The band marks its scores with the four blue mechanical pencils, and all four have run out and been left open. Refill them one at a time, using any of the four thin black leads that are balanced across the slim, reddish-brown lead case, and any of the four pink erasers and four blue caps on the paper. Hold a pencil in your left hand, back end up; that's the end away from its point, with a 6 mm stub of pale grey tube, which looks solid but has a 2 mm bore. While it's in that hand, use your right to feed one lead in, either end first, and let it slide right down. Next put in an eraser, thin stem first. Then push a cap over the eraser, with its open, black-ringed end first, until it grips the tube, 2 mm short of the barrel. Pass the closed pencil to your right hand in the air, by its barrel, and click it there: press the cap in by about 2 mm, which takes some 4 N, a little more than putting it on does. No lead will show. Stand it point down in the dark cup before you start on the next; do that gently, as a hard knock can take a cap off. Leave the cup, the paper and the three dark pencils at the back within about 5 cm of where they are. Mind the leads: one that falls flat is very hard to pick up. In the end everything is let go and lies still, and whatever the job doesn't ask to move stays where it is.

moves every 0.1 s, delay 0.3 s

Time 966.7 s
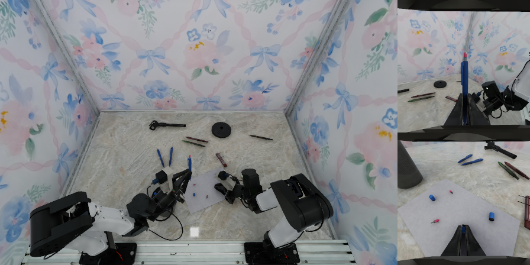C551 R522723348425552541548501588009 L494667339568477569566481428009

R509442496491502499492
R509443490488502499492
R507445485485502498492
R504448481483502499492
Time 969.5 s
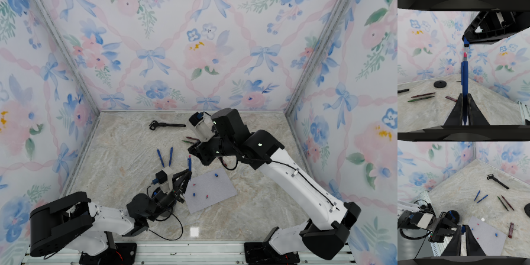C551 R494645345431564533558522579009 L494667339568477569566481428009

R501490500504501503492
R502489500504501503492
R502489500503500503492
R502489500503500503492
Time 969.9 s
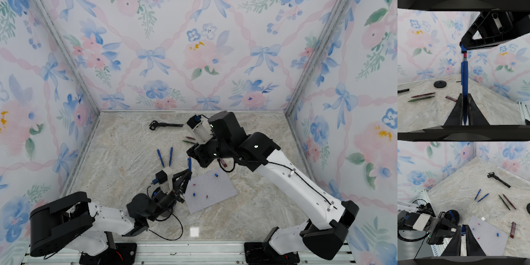C551 R493646345431564534558522578009 L494667339568477569566481428009

R501489500503500503492
R501489500503500503492
R501491500
R501495500
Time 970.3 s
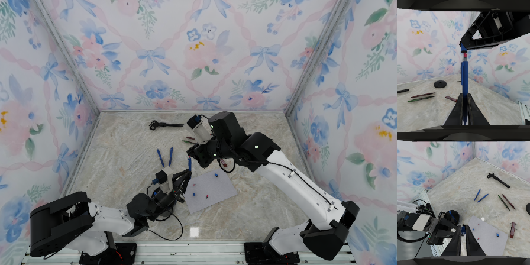C551 R493646345430563534558521578009 L494667339568477569566481428009

hold
hold
hold
R500502500499500499492
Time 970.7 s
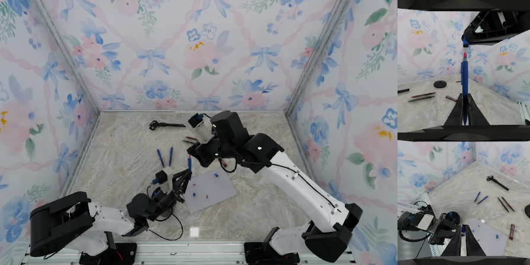C551 R493644345429561536558521579009 L494667339568477569566481428009

R500504500 L499500500
R500506500
R501508500498500498492
R501510500498500498492
R501511500498500497492
R500514498498500498492
R500515497
R501515497
R500511497
R500511496
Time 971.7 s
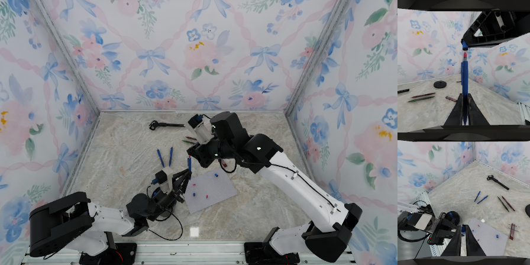C551 R493647345430562535558521579009 L494667339568476569566480428009

R499512495
R499512496
R499512496498500497492
R499512496497500497492
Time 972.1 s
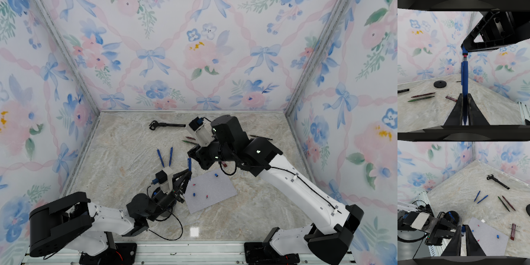C551 R493647344429560536558521579009 L494667339569477569566481428009

R499512496497499497492
R499511496497499497492
R499511496497499497492
R500511496497499497492
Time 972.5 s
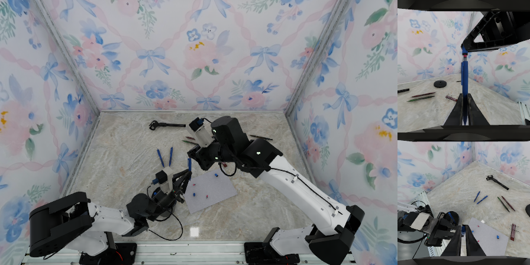C551 R493647344429560537558521579009 L494667339569477569566481428009

R500510496497499498492
R500508497498500498492
R500505497
hold
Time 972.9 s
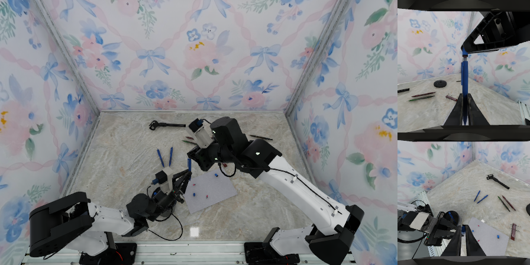C551 R493649344430561536558521579009 L494667339569477569566481428009

hold
hold
R500499499
R500498500
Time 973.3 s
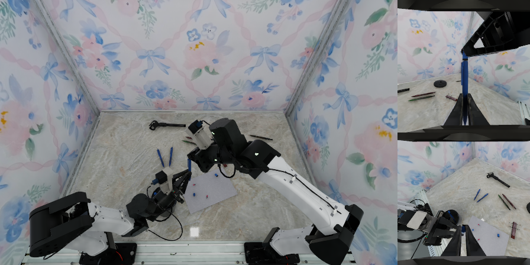C551 R493650344430562536559521578009 L494667339569477569566481428009

R500498500499499500528
R500498500499499500528
R499497500500499500520
R498493503
R498490504503500502500
R498489505503501503500
R499491504503501502500
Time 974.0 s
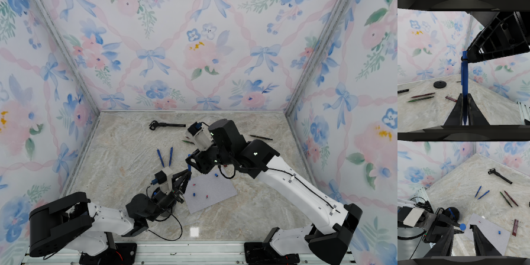C551 R494652342432565533559522578035 L494667338569476569566480427009

R499494504
R501498502
R503501500
R504509498
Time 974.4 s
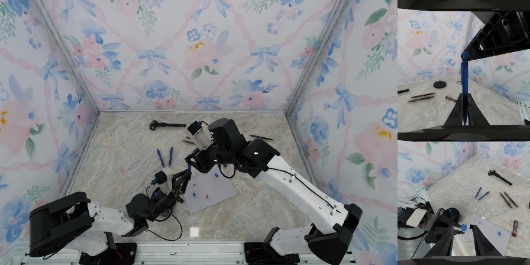C551 R493650343431564534558522578035 L494667338569476569566480427009

R504515496
R504513496
R502510497
R501508498
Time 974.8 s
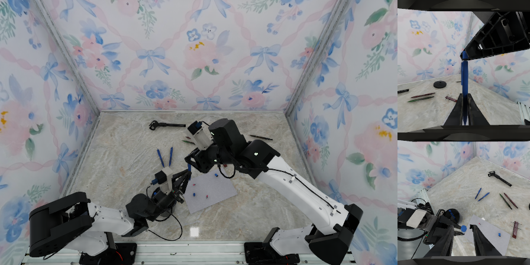C551 R494653342431564534558522578035 L494667339569476569566481427009

R501509498
R501508498
R500508499
R500509499
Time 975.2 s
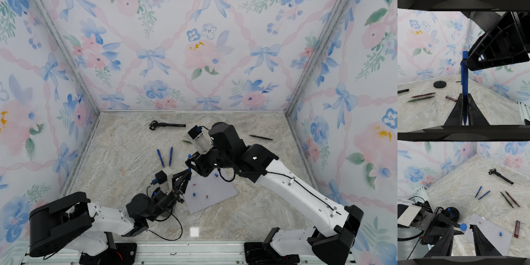C551 R493655342431564534558521579035 L494667339569476569566481427009

R500508499
R501505499
R502502499
R503501499
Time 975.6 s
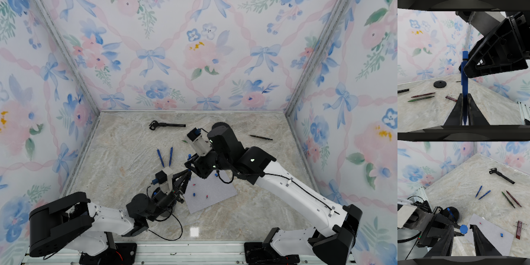C551 R492658342431564534558521579035 L494667339569477569566481427009

R503502499
R503502498
R503502498
R502501499
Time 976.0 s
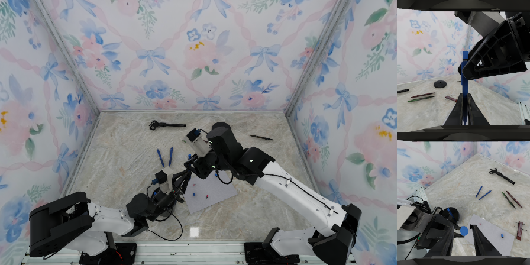C551 R492658342430563534558521579035 L494667339569477569566481428009

hold
hold
hold
R500501500499499500464
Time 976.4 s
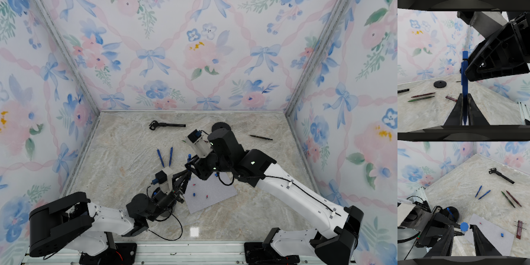C551 R493658341430563535558521578035 L494667339569477569566481428009

R500501500499499500464
R500501500499500500486
R500501500499500500491
R500501500499500500491
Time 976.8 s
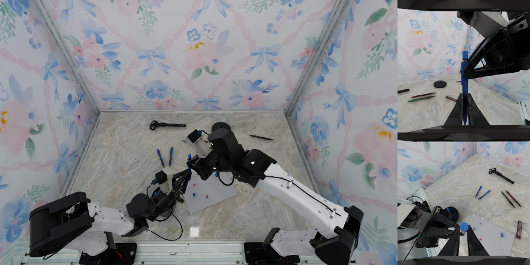C551 R493658341431563535559521578010 L494667339569477569566481428009

R500501500499499500491
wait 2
R499501498 L500500500500500500521
R499501498 L500500500500500500521
L500500500500500500516
hold
R501501502
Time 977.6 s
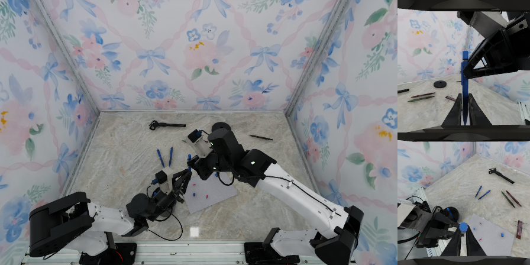C551 R493658341430562534558522579010 L494667339569477569566481428028

R501501502
R501501502 L496499497
R501500502 L493498494
R501499502 L486491491497502504500
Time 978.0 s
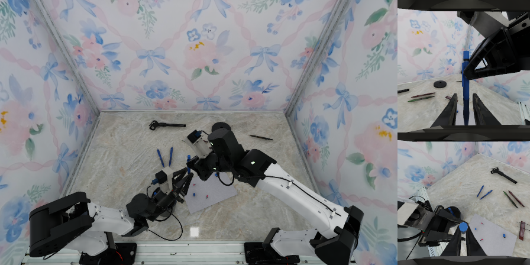C551 R492658340429563533557523579010 L494667339569477569566481428028

R501499502 L480488488493503508500
R501499502 L481483491489505513472
R501499502 L490487498485507519472
R500499502 L503507504484506522491
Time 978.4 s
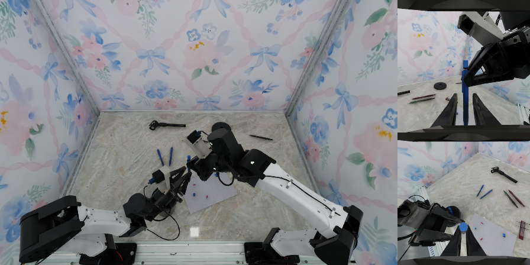C551 R492658340430563533557522579010 L490659336568473568565479427028

L512515508482508526500
L515519509480509527500
L512513508483508522500
R500498500 L513508507485508517500
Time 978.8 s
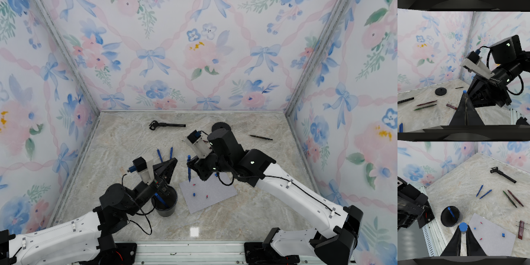C551 R493659341430563533558522579010 L485643337572485568565479427000

R500498500 L514511506486508515500
R500498500 L515509509487507514500
R500498500 L513506507489506511500
R500498500 L509506502492505508500
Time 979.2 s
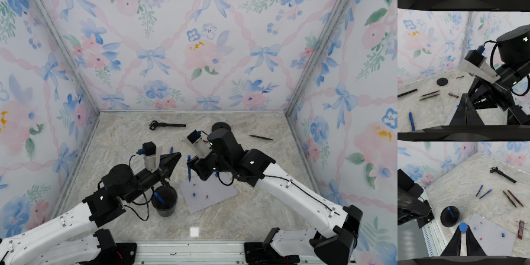C551 R493659341430563534558522579010 L488641341576502565564480426000

L508508501494504506500
L508511502495503504500
L509510504496503503500
L509508505497502502500
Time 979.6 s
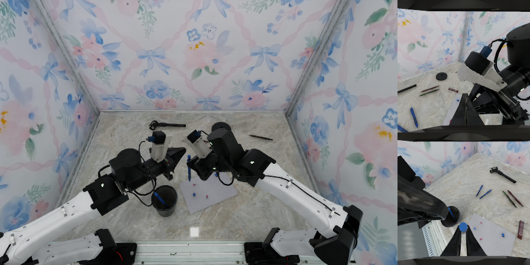C551 R493658341430563534558522579010 L491640343577513562563480425000

L509504505
L509502505
L506500503
L505497502
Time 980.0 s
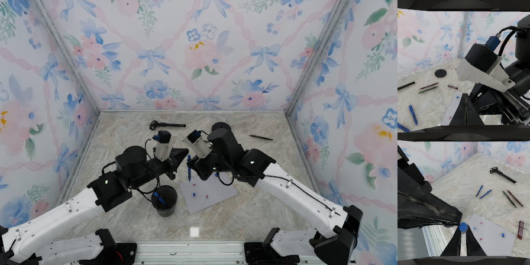C551 R493658341430563534558522579010 L493644345578518560563480425000

L503495501
L503494500
L503495500
L503495501
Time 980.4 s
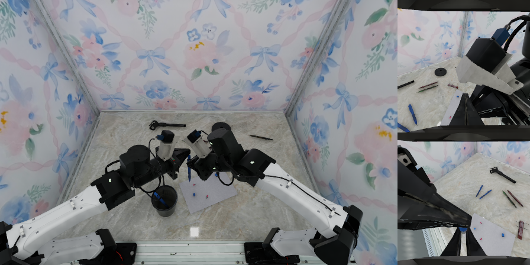C551 R493658341430563534558522579010 L494645345578520560563480425000

L503495501
L502496501
L501498500
hold
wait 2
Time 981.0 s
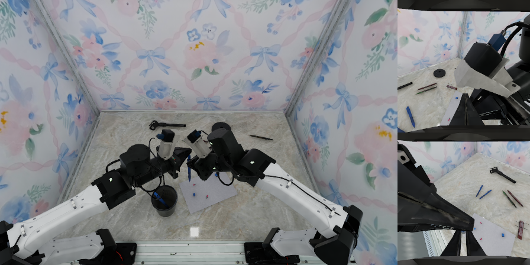C551 R493658341430563534558522579010 L495644346578518559562479424000

hold
L501505500
L502509500
L502513501
L503517501
L503521500
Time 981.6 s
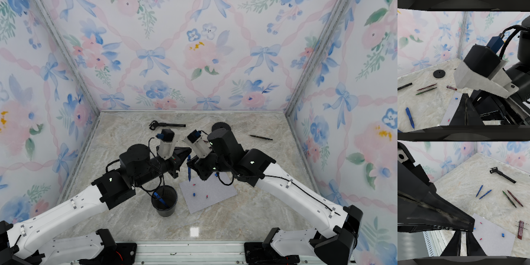C551 R493658341430563534558522579010 L495643346579517560562479424000

L503522500498500503500
L502521500
L502521500
L501519500
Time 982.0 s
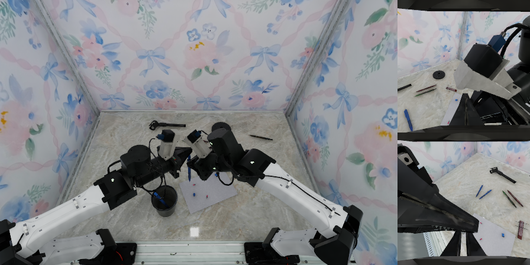C551 R493658341430563534558522579010 L496645346579516560562479424000

L501516500
L501516499
L501516499498500503500
L500516499498500503500
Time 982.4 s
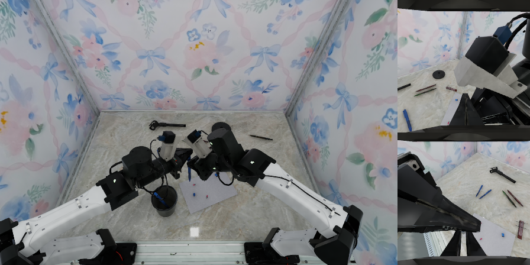C551 R493658341430563534558522579010 L496646346579515560562479424000

L500516499498500503500
L500516499498500503500
R499498500 L500514499498500503500
R498497501 L500513499498500503500
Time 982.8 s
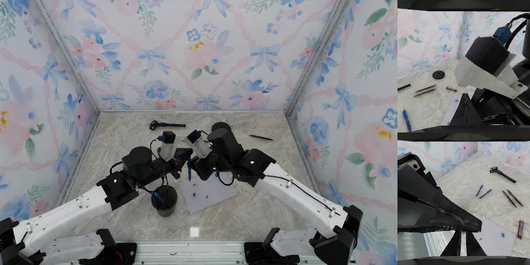C551 R493659341431564533558522579010 L496646347579514560562479424000

R498496501 L500512499497500504500
R498496502 L499511499497500504500
R497496502 L499511499497500503500
R497496502 L499511499497500503500
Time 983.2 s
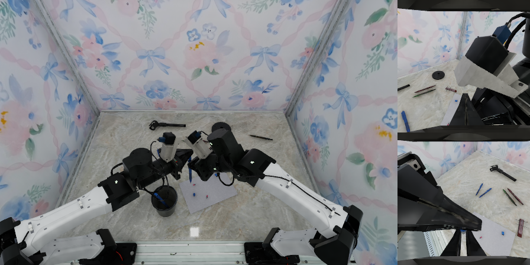C551 R493659340431565533558522578010 L497647346579514560561479424000

R497496502 L500510499498500503500
R497496502 L499509499498500503500
R498496502 L499508499498500503500
R498496502 L500508499498500502500
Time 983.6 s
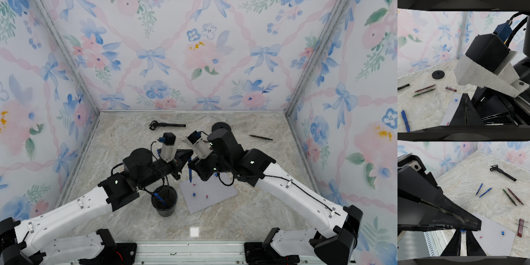C551 R493659340431565533558522578010 L497647346579515560561479424000

R498496502 L500507499
R498496502 L500507500
R498496502 L500506499
R498496501 L500506499
R498496501 L500506500
R498496501 L500506500
R498496501 L500505500
R498496501 L500505500
R498496502 L500505500
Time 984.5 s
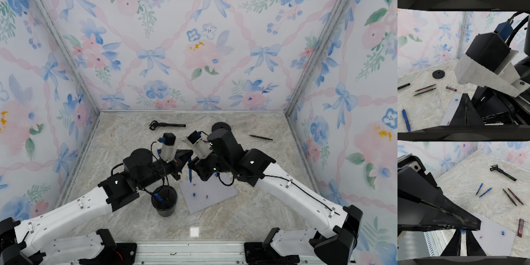C551 R493659340431565533558522578010 L496648346579515560562479424000

R498496501 L500505500
R498496501 L500505500
R498497502 L500505500
R499497502 L500505500
R499497502 L500505500
R499497501 L500505500
R499497501 L500505500
R499497500 L501505499
R499497500 L501506499
R499498501 L501506499
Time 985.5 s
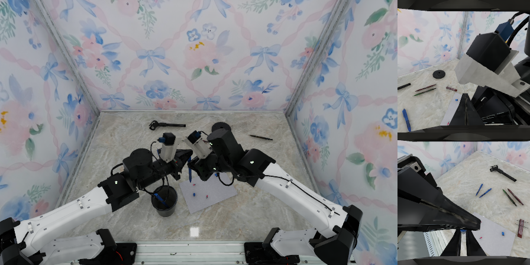C551 R493659341431564533558522579010 L496647347578514561562479425000

R500498501 L501506499
R500498501 L501506499
L501506499
L501506499
R500500500 L501501501
R500502499 L501495502
R500503499 L498487501
R501505498 L496479499
R503507497 L487482503497500503500
R505509497498501497491 L479485507496498503500
R507511496498501496491 L471491512494496504500
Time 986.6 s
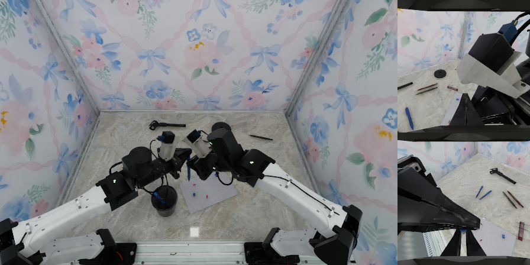C551 R491658342428561535557522579010 L495646347577519561564479426000

R508512495497501495491 L465495517493494505500
R512522491493501492491 L467484520496493501500
R509537486490500486491 L474470524502493496500
R505543483489499484491 L480463528506494494500
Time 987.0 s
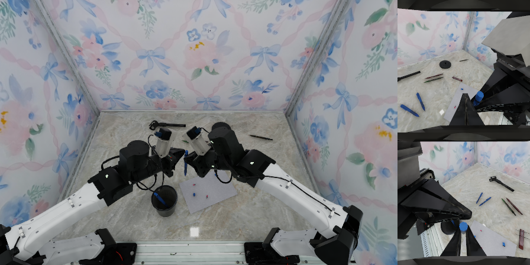C551 R489650344423551540555520581010 L485657350569540560571478434000

R501542481490498484491 L484463531508494494500
R493542476493496483491 L488467534509494495528
R485541474496495482491 L492469536510494495528
R481539472499494483491 L494470538511494496518
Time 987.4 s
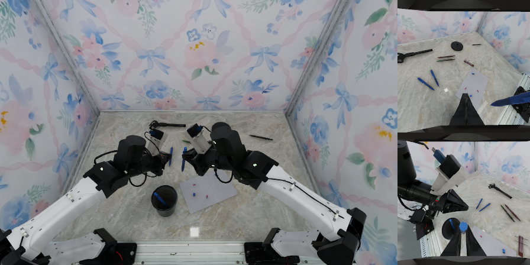C551 R488649342422549540554518582010 L474667354557558558580475446000

R480539474501494483491 L497472541512493496500
R481539477503494483491 L499474544512492497500
R481541479504495483491 L500474547513492497500
R486548482505495482491 L502476550513491498500
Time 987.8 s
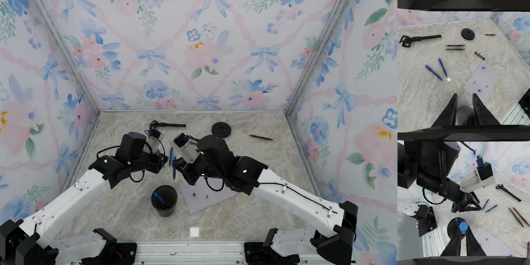C551 R477652333421550536547512587010 L467680359546571553587476456028

R492553485506495483491 L503478552514490498500
R496559488506495482491 L505479553514489498500
R503569492502496481491 L506482554514489498500
R506573494499498481491 L507483557514488498500
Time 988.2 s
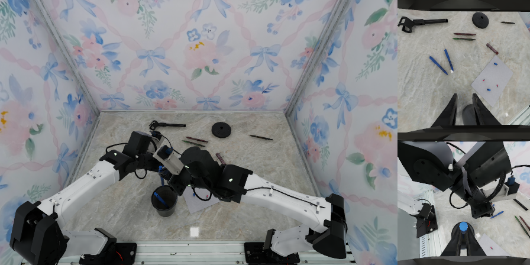C551 R469654328419548535542504591010 L465690363536580547591481463028

R510574496497499481491 L509484558514488498500
R511573495496499481491 L511486560513488498500
R511573495495499481491 L513488560513488498500
R511573494495499482491 L514490559513488498500
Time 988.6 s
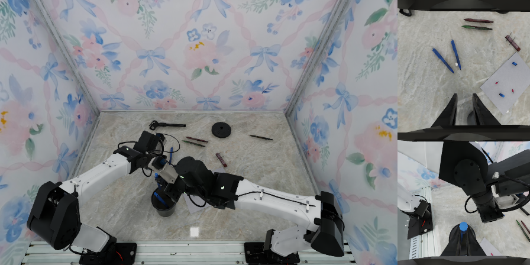C551 R466664328420548536540498592010 L463702367523588541595488472028

R512573494495500482491 L515493558513488498500
R513571493495500482491 L516492557513488498500
R513566493495500482491 L518489555514489498500
R514561492495499482491 L519485553515491497500
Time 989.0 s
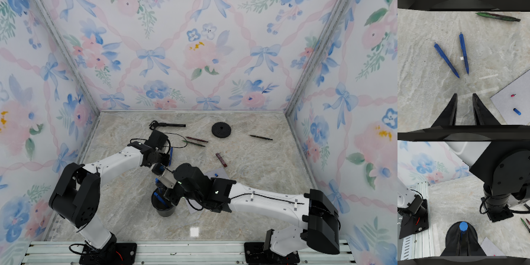C551 R465675328422551536540497592010 L461714373509594534598496483028

R515555492495499483491 L520479549516493495500
R517553491494499482491 L520477548517494494500
R517553491494499482491 L520477547517494493500
R518554491494499482491 L521477547517495493500
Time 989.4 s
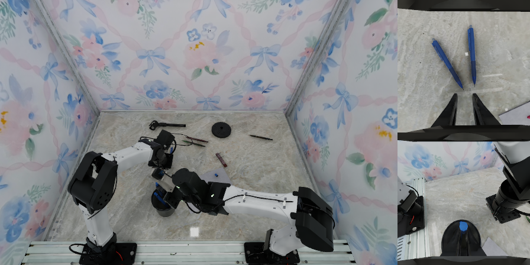C551 R464681329422551536540497591010 L461721375501596529599502488028

R519555490494499481491 L522478546517495493500
R519554490494499481491 L522477546517496493500
R519553490494499481491 L522477546517496493500
R519553490494499481491 L522477546517496493500
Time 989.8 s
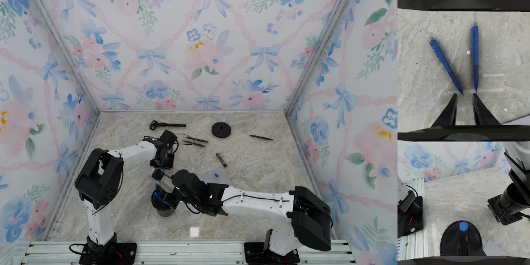C551 R464682329422551536540497591010 L461724376498596527600504492028

R520553490494499481491 L521476546518496493500
R520551490494499481491 L521475544518497493500
R520550490494499481491 L520475543518498492500
R520549490494499481491 L520475542518498492500
